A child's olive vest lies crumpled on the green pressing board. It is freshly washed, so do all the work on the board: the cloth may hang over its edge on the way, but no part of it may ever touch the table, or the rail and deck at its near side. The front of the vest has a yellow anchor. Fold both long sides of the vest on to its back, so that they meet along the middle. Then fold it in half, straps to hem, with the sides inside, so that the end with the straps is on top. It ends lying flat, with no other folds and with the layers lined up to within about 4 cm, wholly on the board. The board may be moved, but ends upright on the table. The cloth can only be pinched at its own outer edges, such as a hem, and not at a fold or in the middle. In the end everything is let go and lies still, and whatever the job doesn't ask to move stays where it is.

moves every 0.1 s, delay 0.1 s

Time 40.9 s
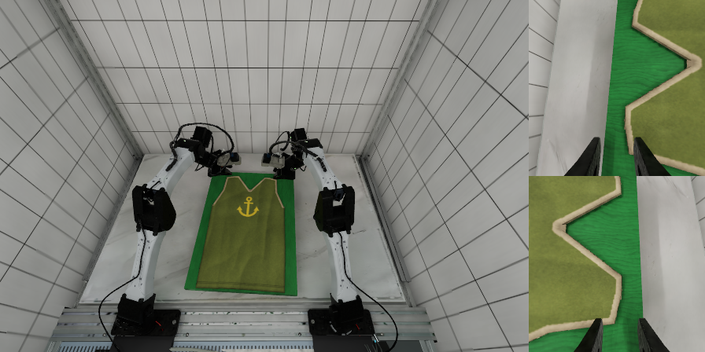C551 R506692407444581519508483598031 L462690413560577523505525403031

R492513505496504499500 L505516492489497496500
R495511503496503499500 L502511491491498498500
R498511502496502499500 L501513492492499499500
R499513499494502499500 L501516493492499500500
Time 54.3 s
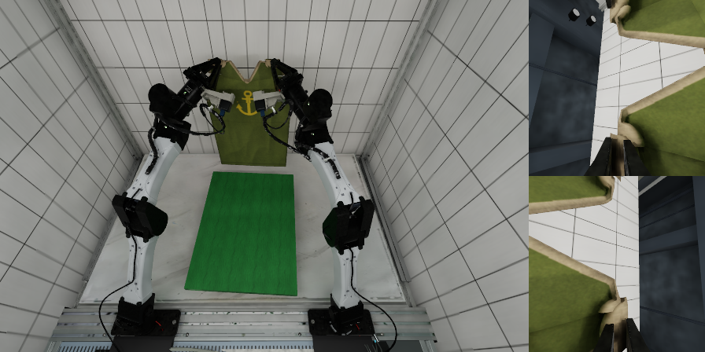C551 R502575415445447564498424435011 L466575417567450555504576565011

R500502501
R500502501
R500502501
R500502501
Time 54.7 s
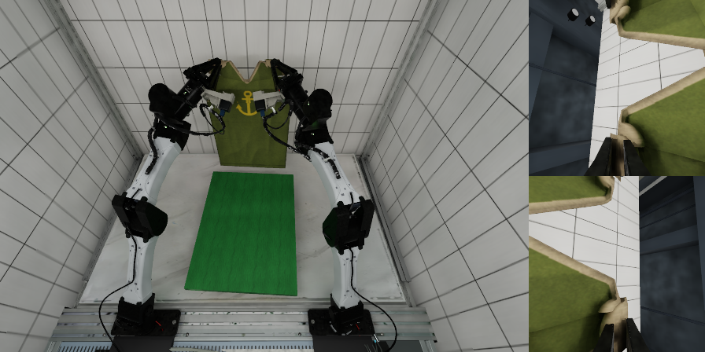C551 R502575415445447564498424435011 L466575417567450555504576565011

R500502501
R500502501
R500502501
hold
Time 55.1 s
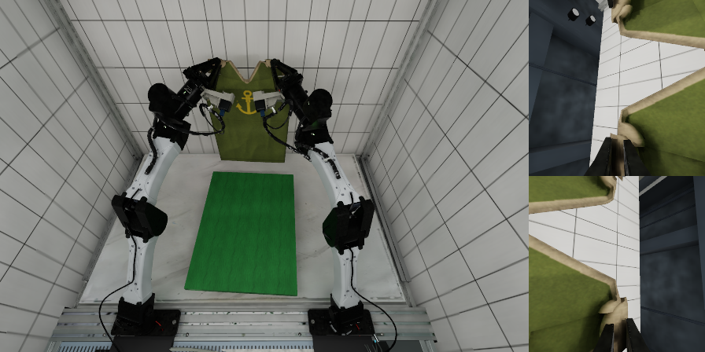C551 R502575415445447564498424435011 L466574417567450555504576565011

hold
hold
hold
hold
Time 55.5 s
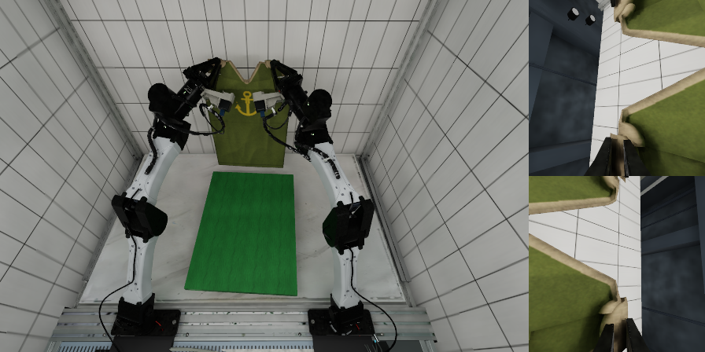C551 R502576415445447564498424436011 L466574417567450555504576565011

hold
hold
hold
hold
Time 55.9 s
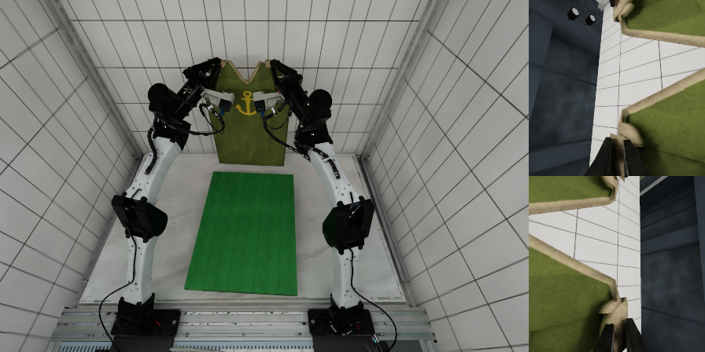C551 R502576415445447564498424435011 L465574417567450555504576565011

hold
hold
hold
hold
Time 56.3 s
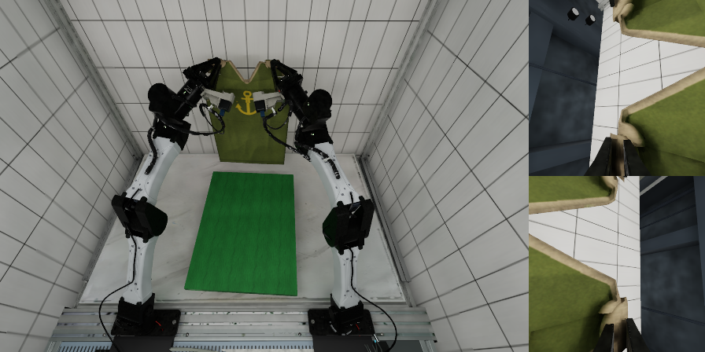C551 R502576415445447564498424435011 L465574417567450555504576565011

hold
hold
hold
hold
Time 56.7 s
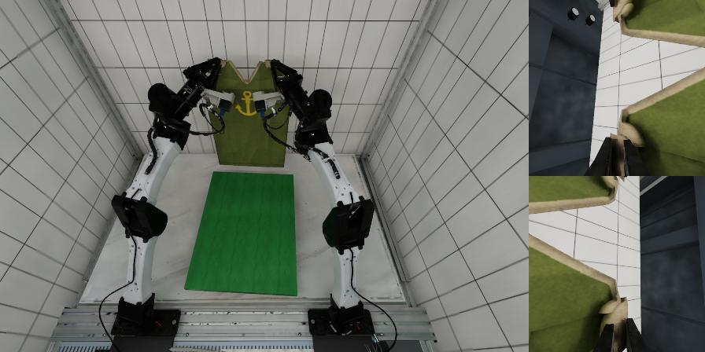C551 R502576415445447564498424435011 L465574417567450555504576565011

hold
hold
hold
hold
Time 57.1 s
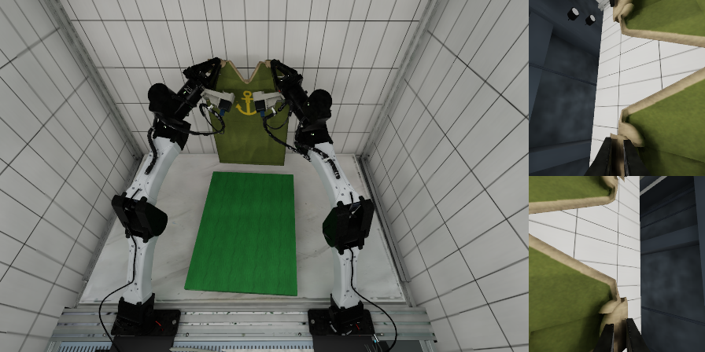C551 R502576415445447564498424435011 L465574417567450555504576565011

hold
hold
hold
hold
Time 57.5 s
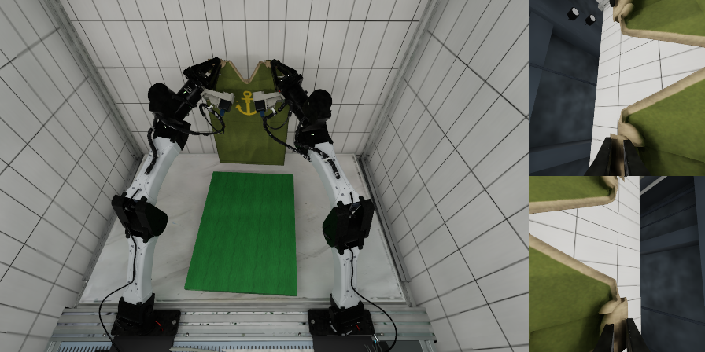C551 R502576415445447564498424435011 L465574417567450555504576565011

hold
hold
hold
hold
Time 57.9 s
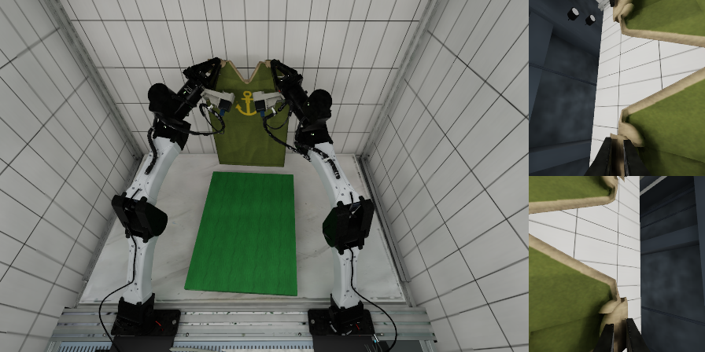C551 R502576415445447564498424435011 L465574417567450555504576565011

hold
hold
hold
hold
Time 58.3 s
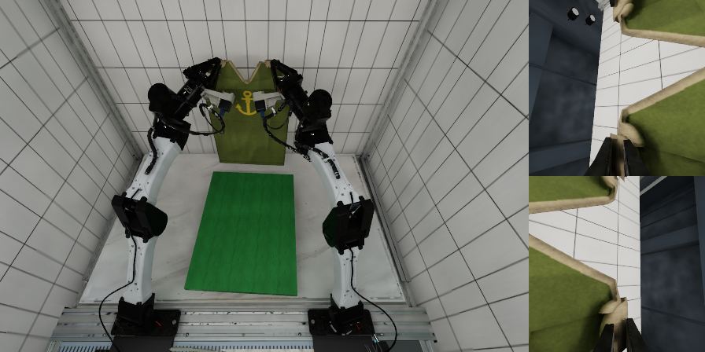C551 R502576415445447564498424435011 L465574417567450555504576565011

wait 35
R500510507493500500490 L501511506493500501490
R500521513486500500490 L501522513486500501490
R500528518482500500490 L501528517482500501490
R501532520480500501490 L500528517481500501490
R501531519481500501490 L500524515482500500490
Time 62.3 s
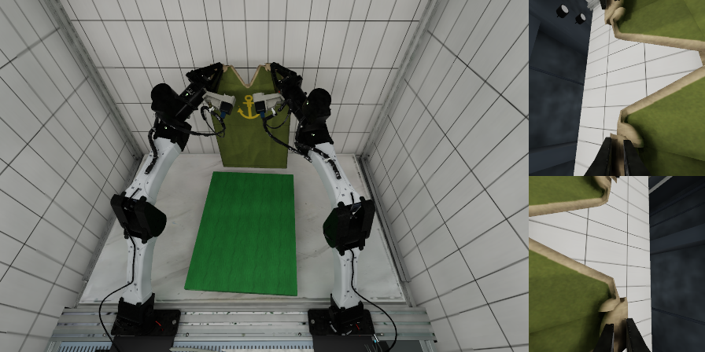C551 R502580418445453569498418443011 L466581420567457560502583556011

R501530518482500501490 L499521513483500500490
R501521512487500501490 L499514508488500500490
R502514508491500501490 L498507504493500500490
R501507492492500501490 L498500487494500500490
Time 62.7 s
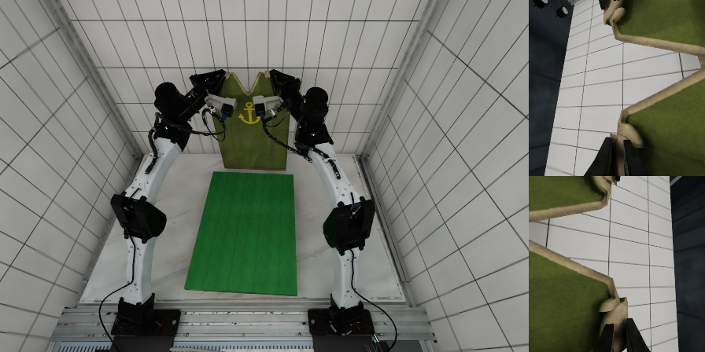C551 R502586421445464575498411455011 L466587424567467566501590543011

R501504477491500501490 L497496472493500500490
R499500465490500501490 L496493461492501500490
R500492459492500501490 L498481453495501498490
R496492460492499502490 L499482455494501498490
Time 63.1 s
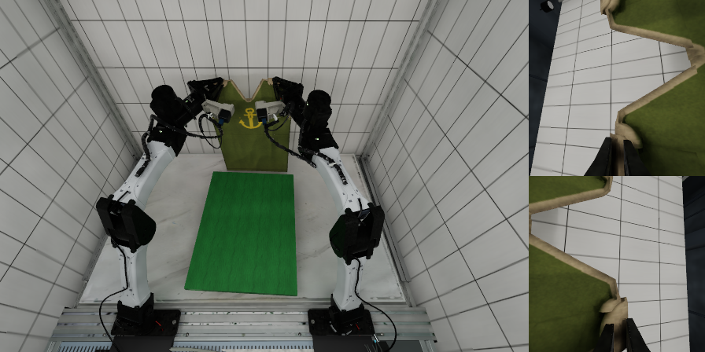C551 R504589415447471580497407464011 L464590418567475570500594534011

R493501466489499501490 L501492461491501499490
R493510473486499501490 L505502467488502500490
R492516477484499500490 L506510471486502500490
R493517477483499500490 L506512473485501501490
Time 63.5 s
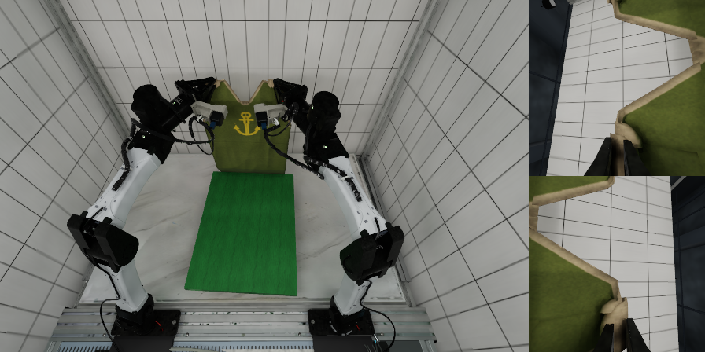C551 R504584401447475581499405470011 L462583404566478572501596529011

R493516476483499500490 L506512472484501501490
R493515475481499500490 L505509470483501501490
R493515476481499500490 L504510471482501501490
R494516484484500500490 L504511479485502500490
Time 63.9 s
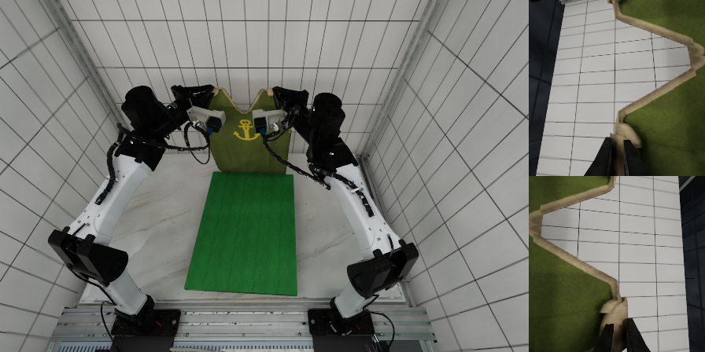C551 R503585392447486584499401483011 L462584395566488574500599516011

R495518492484500501490 L505518489484502501490
R496519498485500501490 L506522497484502501490
R496517501487499501490 L507522499485502501490
R494515502490498501490 L508516500490502500490
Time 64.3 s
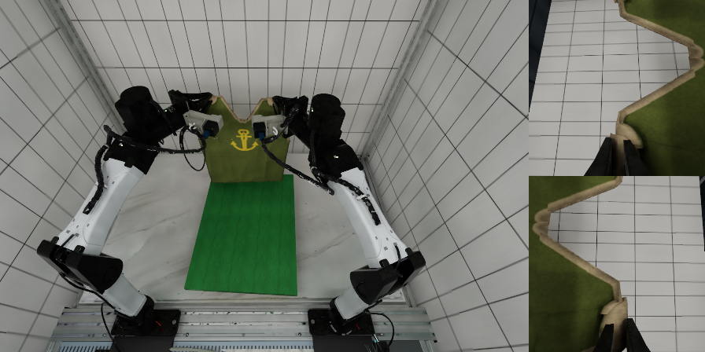C551 R504589389448498585499400498011 L461587391566499575499600503011

R493514504493498501490 L508514502493502499490
R493514505494498501490 L509512503495502499490
R493514506495498501490 L509514503495503499490
R493516507495498500490 L509516504495503500490
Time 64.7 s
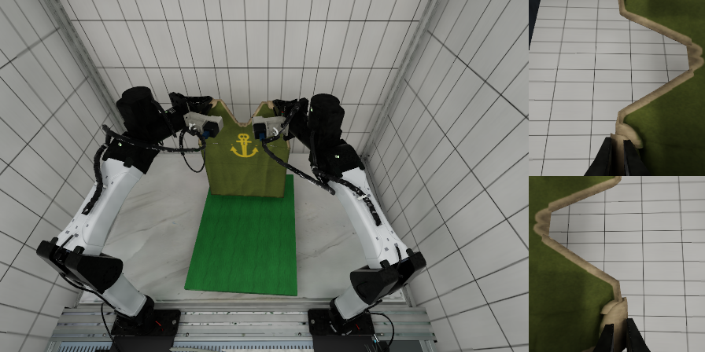C551 R504591388448503585500400503011 L461590391565503576500600497011

R493517508495498500490 L509517504495503500490
R493517507496498500490 L509514504496503500490
R493515507496498500490 L509512503497503500490
R493512506497498500490 L508510503498503500490
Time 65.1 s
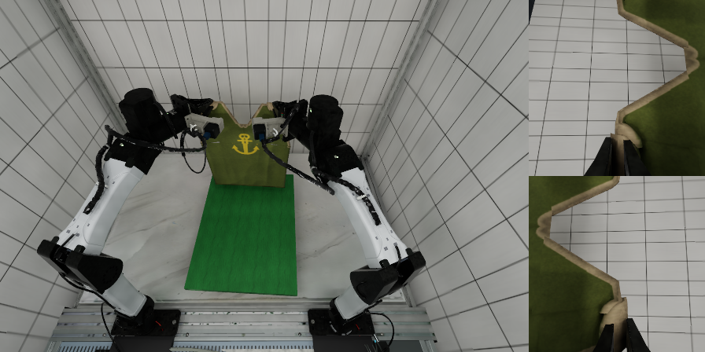C551 R504594389448505585500400506011 L461592391565504576499600495011

R494507505 L508509503498503500490
R494507505 L508508502498503500490
R494506505 L508506502
R494506505 L507506502
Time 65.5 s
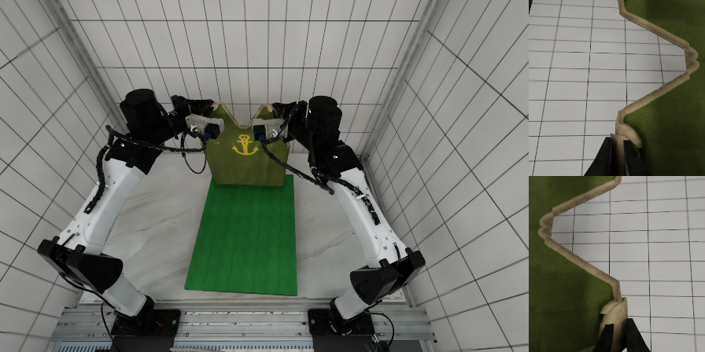C551 R504594389448505585500400506011 L461593392565505576499600494011

R495506505 L507506502
R495506504 L506505502
R496504503 L504503501
R498501501 L503501500
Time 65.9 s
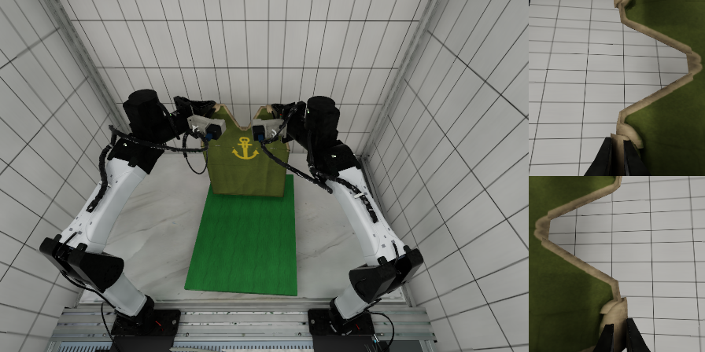C551 R503595390448507585500400508011 L462594392566506575499600493011

L501498499
L500498499
L500498500
L499498500
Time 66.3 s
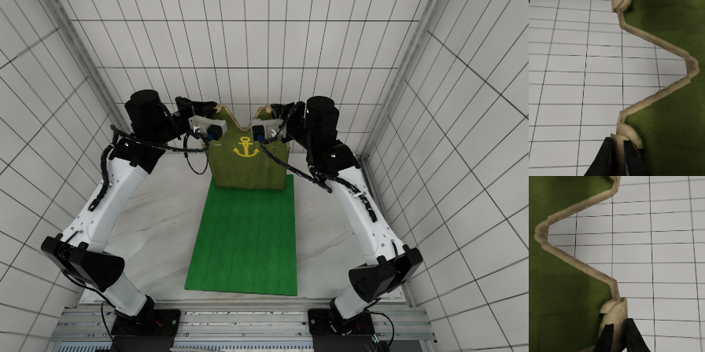C551 R502595390447506585500400507011 L463595392567507574499600492011

L499498500
L499498500
L499498500
L499498500
